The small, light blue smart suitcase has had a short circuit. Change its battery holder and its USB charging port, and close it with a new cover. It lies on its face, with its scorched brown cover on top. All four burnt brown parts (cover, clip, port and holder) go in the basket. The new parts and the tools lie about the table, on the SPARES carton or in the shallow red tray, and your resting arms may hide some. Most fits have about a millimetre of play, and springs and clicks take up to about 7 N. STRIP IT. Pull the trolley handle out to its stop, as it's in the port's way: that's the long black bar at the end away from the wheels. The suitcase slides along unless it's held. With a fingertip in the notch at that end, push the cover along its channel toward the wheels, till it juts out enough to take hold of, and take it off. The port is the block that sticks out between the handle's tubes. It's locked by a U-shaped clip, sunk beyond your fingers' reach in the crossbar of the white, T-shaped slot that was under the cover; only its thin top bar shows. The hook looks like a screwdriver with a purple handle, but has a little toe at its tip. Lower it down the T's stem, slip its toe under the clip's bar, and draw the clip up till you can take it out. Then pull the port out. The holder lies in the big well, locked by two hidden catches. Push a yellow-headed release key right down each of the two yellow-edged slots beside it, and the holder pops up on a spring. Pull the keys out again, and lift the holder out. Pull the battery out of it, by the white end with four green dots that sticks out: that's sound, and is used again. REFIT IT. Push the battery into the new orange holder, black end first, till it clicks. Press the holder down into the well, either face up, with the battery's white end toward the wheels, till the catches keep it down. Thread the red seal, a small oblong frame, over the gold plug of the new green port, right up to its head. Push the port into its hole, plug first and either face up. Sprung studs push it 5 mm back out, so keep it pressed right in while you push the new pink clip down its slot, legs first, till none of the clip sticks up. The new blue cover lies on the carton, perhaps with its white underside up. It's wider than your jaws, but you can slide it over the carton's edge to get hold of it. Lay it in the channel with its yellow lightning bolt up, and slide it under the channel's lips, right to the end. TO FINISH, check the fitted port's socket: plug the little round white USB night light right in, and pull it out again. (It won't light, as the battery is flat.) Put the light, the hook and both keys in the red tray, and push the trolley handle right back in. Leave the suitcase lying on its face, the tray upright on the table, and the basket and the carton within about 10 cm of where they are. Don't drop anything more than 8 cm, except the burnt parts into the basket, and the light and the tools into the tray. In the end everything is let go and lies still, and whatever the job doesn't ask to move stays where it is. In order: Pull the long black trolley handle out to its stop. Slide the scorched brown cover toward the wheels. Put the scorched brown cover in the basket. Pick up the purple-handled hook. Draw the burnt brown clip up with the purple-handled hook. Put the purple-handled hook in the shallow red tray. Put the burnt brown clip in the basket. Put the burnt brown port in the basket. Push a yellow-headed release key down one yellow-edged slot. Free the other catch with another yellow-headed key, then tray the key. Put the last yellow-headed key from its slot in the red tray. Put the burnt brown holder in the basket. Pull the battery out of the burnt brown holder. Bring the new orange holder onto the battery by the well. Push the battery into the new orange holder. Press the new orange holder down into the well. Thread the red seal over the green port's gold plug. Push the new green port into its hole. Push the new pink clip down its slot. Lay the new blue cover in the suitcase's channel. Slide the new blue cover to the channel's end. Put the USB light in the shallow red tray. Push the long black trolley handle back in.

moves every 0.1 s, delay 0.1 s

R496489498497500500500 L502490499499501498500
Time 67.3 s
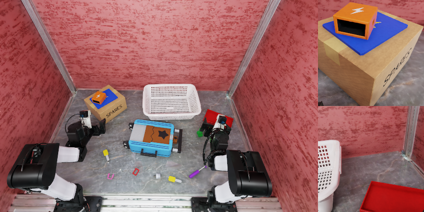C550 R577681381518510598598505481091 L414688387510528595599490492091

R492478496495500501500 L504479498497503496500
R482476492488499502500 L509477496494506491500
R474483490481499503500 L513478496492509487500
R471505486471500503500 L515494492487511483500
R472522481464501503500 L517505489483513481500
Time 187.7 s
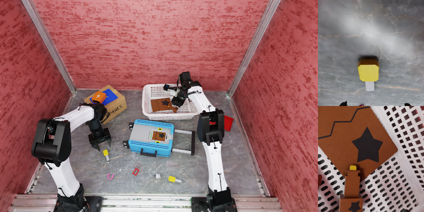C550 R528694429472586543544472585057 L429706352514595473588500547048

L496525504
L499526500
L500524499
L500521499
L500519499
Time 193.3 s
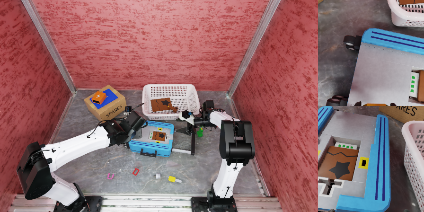C550 R526689377410541511506487599057 L474678365505575565600491503023

R499503491495500503500 L540476526526502499490
R500503491495500503500 L536476524524502499490
R500504491495500502500 L538477523524503500490
R500503494496500502500 L540474524525503499490
R500502496 L537472523524503498490
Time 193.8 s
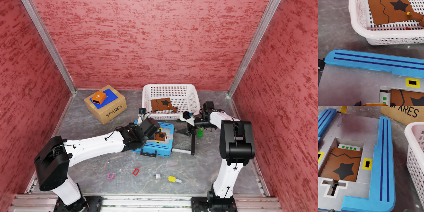C550 R526689375409539510506490599057 L488680371508561579600494494023

R500501498 L539472522525503498490
R500502499 L538469521525503498490
L536469520524502497490
L526475516521502497490
L516478513519501495490
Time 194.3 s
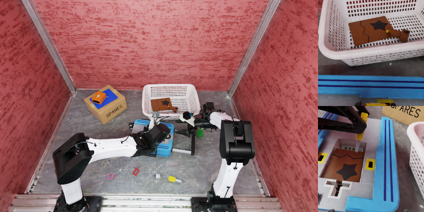C550 R526689375408539509506492599057 L501682375512545589599501486023

L509481510516500495490
L506487507514500496490
L506486506511500496490
L505485504509499496490
L504486504507499496490
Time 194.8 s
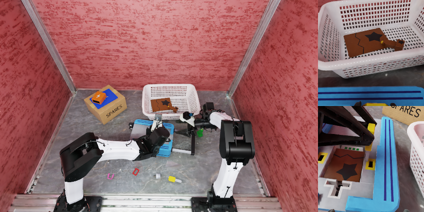C550 R526689375408539509506492599057 L502683377514535592599501484023

L503489503506499496490
L503493503505499497490
L502493502505499497490
L502493502504499498490
L502493501503499499490
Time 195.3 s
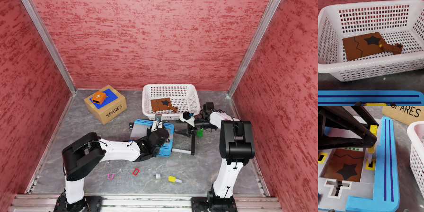C550 R526689375408539509506492599057 L503683378515532593599499485023

L502493501503499499490
L502493501
L502493501
L501493501
L501493501
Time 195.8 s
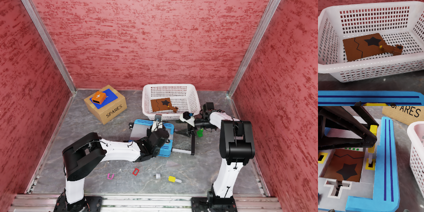C550 R526689375408539509506492599057 L503683378514531594599499485023

L501493501
L501493501
L501494501
L501495501
L501495501
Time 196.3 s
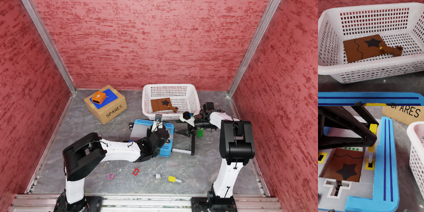C550 R526689375408539509506491599057 L503683378514530594599499485023

L501496501
L501497501
L501497501
L501497501
L501497501
L501497501
L501497500
L500498500
hold
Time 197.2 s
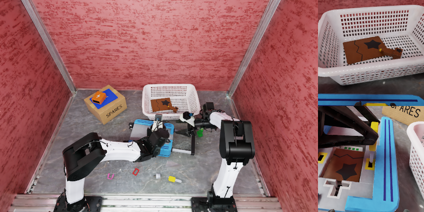C550 R526689375408539509506491599057 L503682378514530594599499485023

hold
L500502500499500501490
L500505500
L500508500
L500511500498500503490
L500514500498500503490
L500516500498500504490
L499514500498500503490
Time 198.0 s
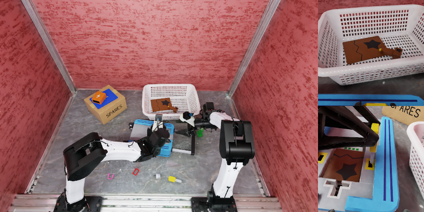C550 R526689375408539509506491599058 L503683378514530594599499485023

L499511499498500503490
L499508499
L499508500
L499508499
L499508499
L499508499
L499507499
L498506500
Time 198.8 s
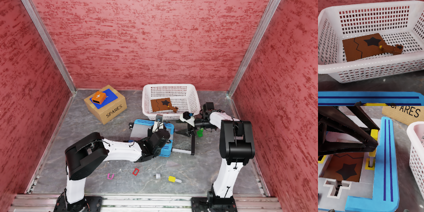C550 R526689375408539509506491599058 L504685378514531594599500485023

L498505500
L498504500
L499504499
L498504499
L499503500
L499502500
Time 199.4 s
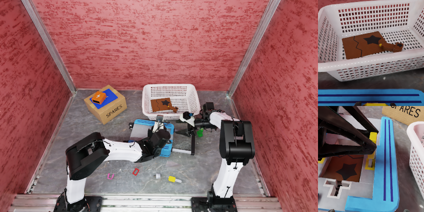C550 R526689375408539509506491599058 L504685378514532594599501485023

L499502499
L499502499
L499502499
L499502500
L499502500
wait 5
L498512498499501502490
L497520496497501504490
L496526496496502505490
L496524495496501505490
L495524495496501506490
L494527494496502506490
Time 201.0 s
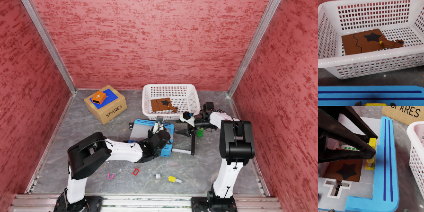C550 R526689375408539509506491599058 L504688378514532594599501485023

L493530495496502507490
L493531494496502507490
L494529494495502508490
L494529494495502507490
L493530494495502507490
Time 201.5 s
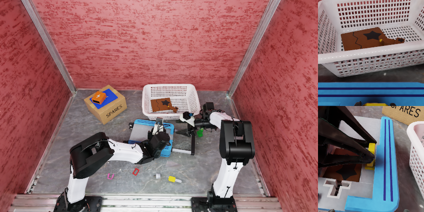C550 R526689375408539509506491599058 L504690378514532594599501485023

L493531494496502507490
L494529494496502507490
L494527494495502508490
L494527494495502508490
L494527494494502508490
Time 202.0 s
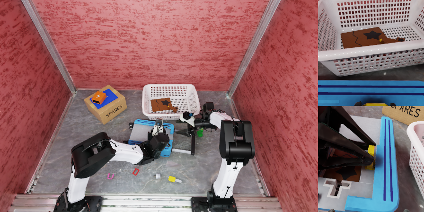C550 R526689375408539509506491599058 L504691378514530594599500485023

L494527494494502508490
L494527494494502508490
L494527493494502508490
L495527493494502508490
L494528493494502508490
L494529493494502508490
L494529494494502508490
L494529494494502508490
L493529494494502508490
L494529493494502508490
L494529493494502508490
L494529493494502508490
L493529494494502509490
L494529494494502508490
L494528494494502508490
L494527493494502508490
L497513497497501504490
L500500500500500500490
R498497491504501496490 L500500500500500500517
R496494482509503493490 L500502499499500501517
R494487471515506489494 L497498491500500501513
R491475469521508487500 L496490483
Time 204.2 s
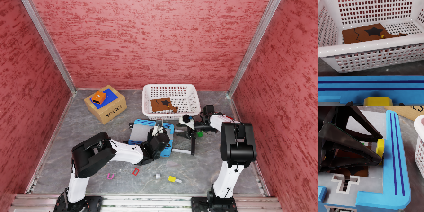C550 R526691368411544512508489599048 L502694377513533593599504485039

R493476484519506490500 L497486485502500496500
R495481488511508487500 L487483481501501497500
R496487486503511484500 L477482481499502497500
R494493475498511481500 L465480481498502498500
R496493472496511481500 L463477483498503498500
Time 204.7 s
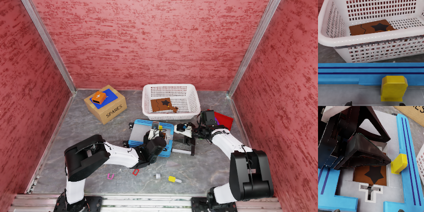C550 R521684357421556523510473596048 L494693370511535593599505486039

R501499479494512483500 L470474488500503495500
R503507480492512483500 L471471491500503493500
R503509480492512483500 L468471493500503493500
R502507478493512483500 L465472492500503494500
R503507479494512483500 L464472491500504494500
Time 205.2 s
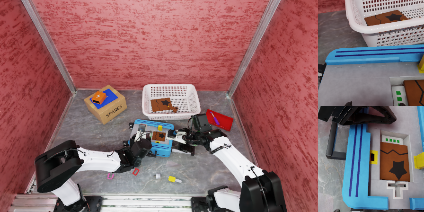C550 R519685347436573524512479597048 L479688364513539591599505484039

R504507480494512483500 L465474491500504495500
R504508482495512483500 L465475491499504496500
R503508483496512483500 L465476491499505496500
R503506485497512484500 L464478490499505496500
R502505487498512485500 L464481489499505497500
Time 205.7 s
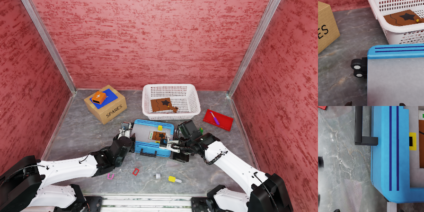C550 R518691336456588519515486598048 L461682361515542589598503483039

R502505490498512486500 L465482488498506498500
R500506491498511486500 L465483488498506498500
R500507491498510487500 L465484488498507499500
R500506492498509487500 L466486487498507499500
R500504494497509487500 L467487486498508500500
